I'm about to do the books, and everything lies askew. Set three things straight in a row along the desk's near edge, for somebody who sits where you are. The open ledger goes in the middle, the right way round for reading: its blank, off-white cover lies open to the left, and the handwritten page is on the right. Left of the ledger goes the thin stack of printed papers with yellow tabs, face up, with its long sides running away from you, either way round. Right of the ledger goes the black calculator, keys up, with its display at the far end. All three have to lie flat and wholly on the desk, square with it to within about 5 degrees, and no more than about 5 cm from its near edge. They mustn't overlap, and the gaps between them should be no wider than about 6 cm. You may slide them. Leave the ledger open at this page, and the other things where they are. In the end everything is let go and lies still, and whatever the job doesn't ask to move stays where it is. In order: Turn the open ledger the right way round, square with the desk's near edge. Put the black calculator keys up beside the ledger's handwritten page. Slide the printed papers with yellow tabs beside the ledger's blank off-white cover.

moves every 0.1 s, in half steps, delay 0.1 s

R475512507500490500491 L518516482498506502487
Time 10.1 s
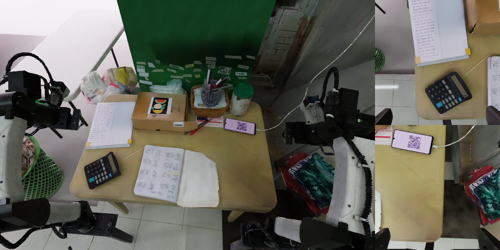C555 R595647337501590544600501495092 L399645351503588547600502491091

R450522516500480500491 L536532464495514505487
R430532522502472500495 L550542448495520507494
R446518519504478500500 L538520461501516506500
R450514520508480499490 L536518462503514508488
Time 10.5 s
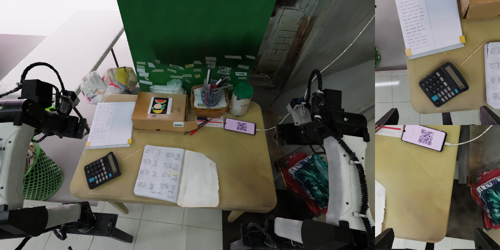C555 R586652339495591541600502508086 L406652344506591540598502482082

R444512521510478499490 L538524463503514508488
R428522523508472499495 L549538452499518508493
R446512519510478499500 L532522464501510506500
R448510520510480499491 L530522466503508506487
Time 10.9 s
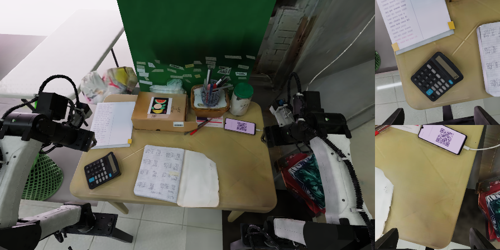C555 R576657342489591540598502522076 L413658337507593537595505470070

R443512525510478499491 L534528464501510508487
R428520525508472499495 L547540452499516508493
R446518522506478499500 L532526466501508506500
R447524526506478499491 L528524468501506506488
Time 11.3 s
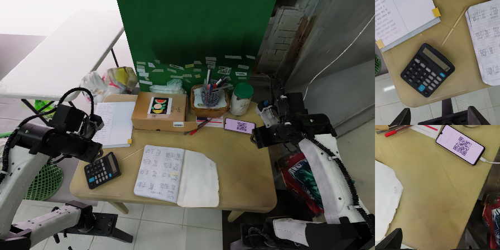C555 R566660344484590541594501534068 L421664329507594533591508459057

R441526529506474497491 L534528466501506506488
R425532529504468498495 L545540452499512506493
R443524525504474498500 L530528464500506504500
R443526525504474500490 L528526468500504504487
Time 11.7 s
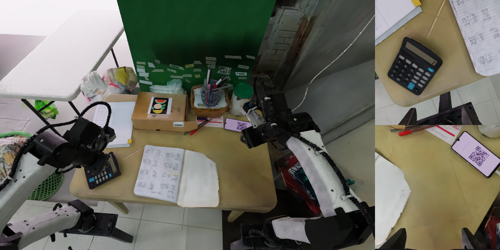C555 R557664347480590539589501545059 L428671322507595529586509449045

R439526525506472499490 L532530466500504504488
R423532527504466502495 L545540454499510506494
R436528522504472502500 L530530466500504504500
R436526522504472502491 L531528470500502504487
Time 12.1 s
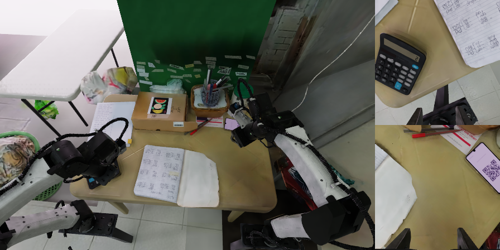C555 R547669351475590536582499557048 L435677314506596526580511441031

R432526522504470502491 L534532468500504504487
R418530526504464502495 L545542456497510506493
R432522522504470504500 L534534468497506506500
R432514524506470503491 L535534470499504506488
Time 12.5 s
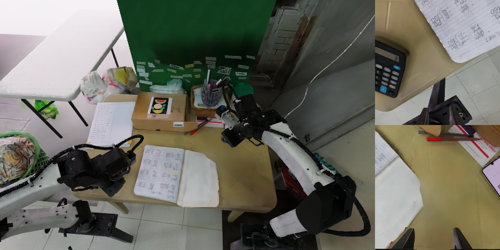C555 R538676353472591531573500568040 L441683307504597522574512434018

R427508527509468505491 L538538467498506504488
R413514530509464505495 L547546454497512506494
R427506529507470505500 L534536468496506504500
R427506529509470507490 L533538472498504504500
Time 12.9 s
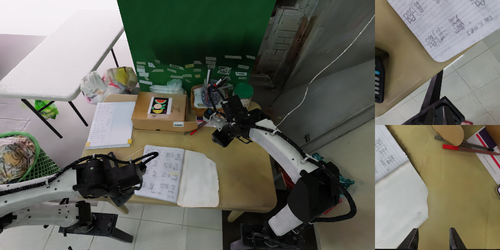C555 R528682355468591526563500578031 L448689301503598520568513428009

R421504532509466507490 L531546472498504502500
R407510533509462507495 L534558466496508504500
R399518532507458505491 L525564475496506504491
R401520528507458505491 L519564488498500500491
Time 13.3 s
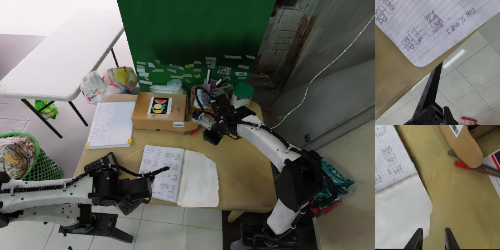C555 R518686359464591523552499585020 L452697297501598519564514424000

R405520527507458505495 L513566492
R405520527507458505493 L509544495
R404520525505458505493 L509522495
R404524523503458506500 L510506497
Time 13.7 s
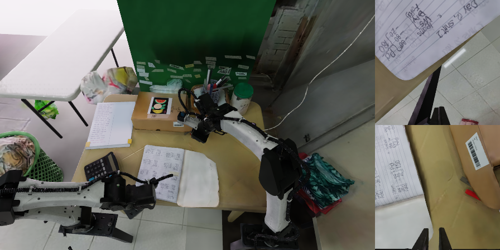C555 R505691365460590518535497593008 L452705297501598519564514425000

R413534514500460504492 L504502496
R428542505498464502492 L497502494
R443544497496470500500 L495504495
R459532493496476500500 L495504495
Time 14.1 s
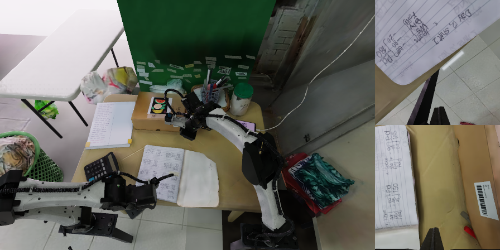C555 R492698369456589513519495598000 L454705297503598519565513425000

R473528491496482500500 L496504496
R482526488496488500500 L496502496
R484526488496490502500 L496502498
R484530488496492502500 L496502498
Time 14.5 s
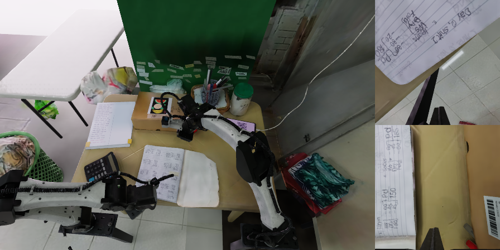C555 R491701369456589512516495599000 L454706296502598519565513425000

R484536488496492502500
R486540488494492501500
R486538488494492501500
R486538488494492501500
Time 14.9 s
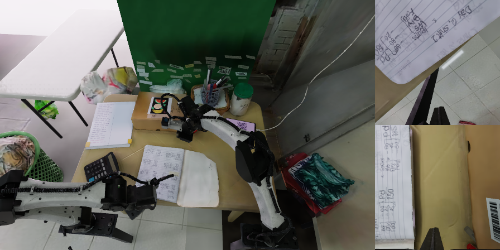C555 R491703369456589512515495599000 L454706296502598518565513425000

R486534486494492501500
R486530486494494501500
R488526485494494501500
R488524485494494501500
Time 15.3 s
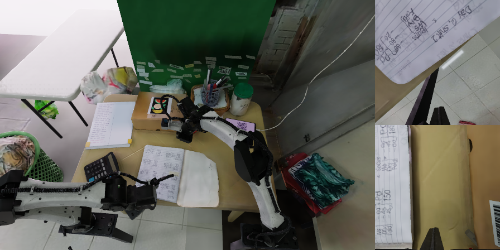C555 R490705369456589512515495599000 L454706296502598518565513425000

R490522485494494501500
R490522485494494501500
R490522485494494501500
R492520485494494501500
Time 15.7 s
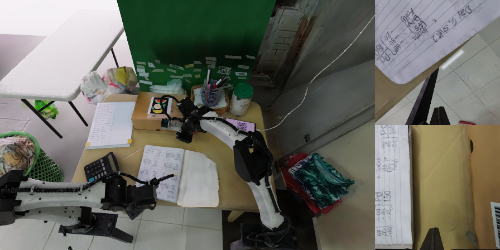C555 R490706369456589510514496599000 L454706296502598518565513425000

R495514489
R497504494
hold
hold
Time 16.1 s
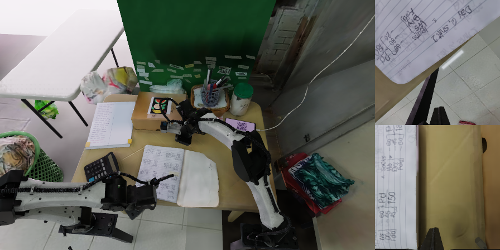C555 R489708367455589508512498599000 L454706296502598518565513425000

hold
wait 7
R498510502 L496514500
R498524500 L494528503
R498540500 L496540504
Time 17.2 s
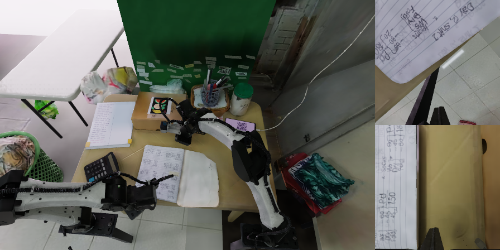C555 R489708368455589508512497599000 L451708296499598518565514425000

R500554498 L513544507501502494500
R498552500 L523540507501502490500
R498544500 L527534507501502490500
R498530500 L529522509501502488500
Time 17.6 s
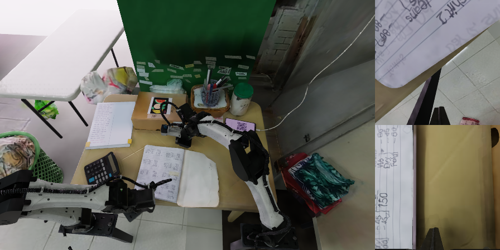C555 R489715367455589507512498599000 L449714296497598517564515425000

R498522496 L530514513501502488500
R497514492 L528508519501502490500
R496512484 L525504527501502492500
R505506475500502496500 L514502535501502490500
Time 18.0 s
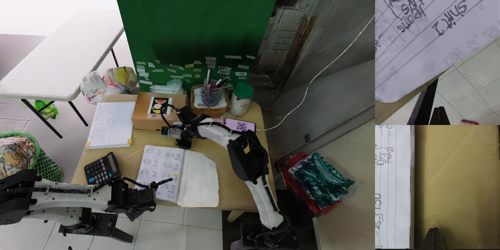C555 R489718366455589507511498599000 L450716297498598517565514425000

R513500470499506494500 L507498541501502488500
R528496466497508488500 L495498545500504486500
R540496461494510483500 L490494548502506484500
R554496459489514479500 L488492554502510482500
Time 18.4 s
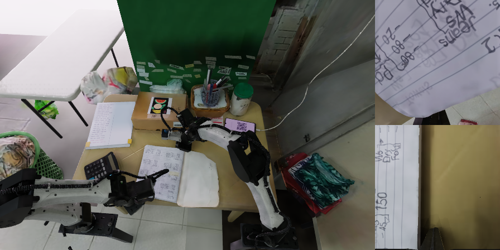C555 R490718364455589509512496599000 L445717303499599515567512427000

R565496456487516477500 L487492562502510482500
R573496453483516478500 L490492570502512484500
R576496449481516478500 L495492575504512481500
R578496446480516480500 L503492580506514481500
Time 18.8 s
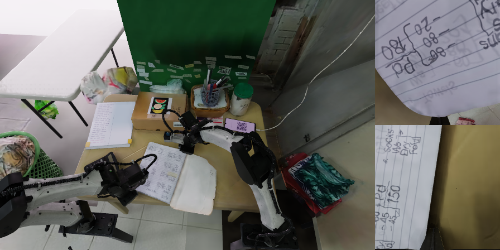C555 R495718360460591508515498599000 L439717311501600509569506428000

R578496440480516480500 L510490587508514481500
R575496437481518478500 L519490592510516481500
R573496437485518478500 L528486601510516479500
R573496435485518476500 L536480613514514478500
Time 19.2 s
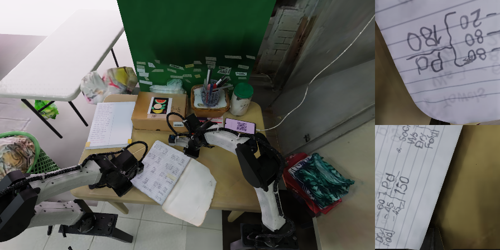C555 R501719354464593506519501598000 L435718317503600505569502427000

R571496433487520475500 L538480618516512478500
R568496431487520475500 L544480620520512480500
R562494432487518477500 L548480615522512481500
R549494442488514481500 L546482597524510483500
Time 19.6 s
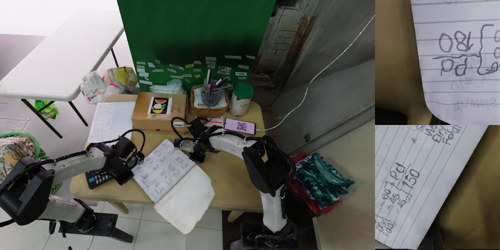C555 R509719348471596506526502597000 L435718328505600503567499426000

R540494447488512483500 L547482589524508483500
R536494447488510485500 L547482587524506483500
R534494448488510485500 L547480591524504483500
R532494448488508487500 L547480589524504483500
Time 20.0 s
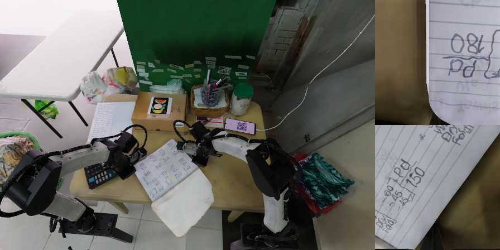C555 R512719345475597505530503595000 L437718332505600503566499424000

R527494453488506487500 L544480583524502483500
R525494453489506489500 L544480581524502483500
R523492455489506489500 L544482581524502483500
R525494453489506489500 L546480583524502483500
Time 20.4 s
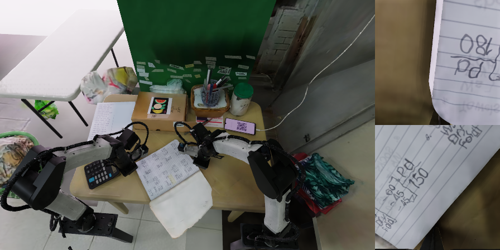C555 R514719343477597505532503595000 L438718336505600504566500425000

R523494453489504489500 L546480581526502483500
R519492457489504491500 L543482575524504483500
R518492462491504491500 L540482570524504483500
R516492464491502493500 L538482568524502483500
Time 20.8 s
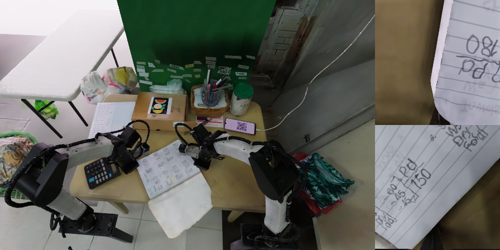C555 R515719342478597504532504595000 L439718337505600504565500424000

R516492464491502493500 L538482566524502483500
R514492466491502493500 L538482564524502483500
R514492466491502493500 L538482564522502483500
R511492471493502495500 L535482556520502485500
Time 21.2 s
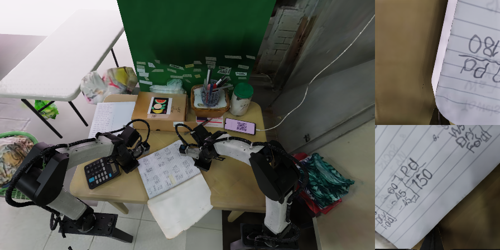C555 R516719339479598502533505594000 L440718340507599508565501424000

R506492483 L527486543517502488500
R502492496 L519492524511502491500
R497492506 L511496509504502496500
R493492511 L506498501
